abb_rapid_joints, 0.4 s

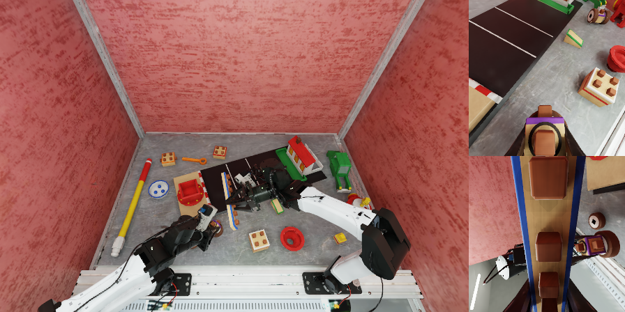R joints 41 88 61 -8 -56 67, 206 61 221, -20 92 -33, -6 -34 -94, 31. L joints -46 32 19 -22 1 -12, 166 122 117, 54 -61 -58, -64 -74 18, 31. Camera -119 58 886, 63 -1 -78, -1 -100 1
T_ROB_R: MoveAbsJ [41.0,88.1,61.1,-7.9,-56.0,67.5], vmax, fine, tool0;
T_ROB_R: g_MoveTo 31.2;
T_ROB_L: MoveAbsJ [-46.5,32.1,19.2,-22.3,0.9,-11.7], vmax, fine, tool0;
T_ROB_L: g_MoveTo 30.8;

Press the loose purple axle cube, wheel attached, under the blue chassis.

T_ROB_R: MoveAbsJ [43.1,91.9,60.6,-3.6,-56.4,74.5], vmax, fine, tool0;
T_ROB_R: g_MoveTo 0.0;
T_ROB_L: MoveAbsJ [-18.8,36.0,27.8,-28.8,49.4,16.2], vmax, fine, tool0;
T_ROB_L: g_MoveTo 0.0;
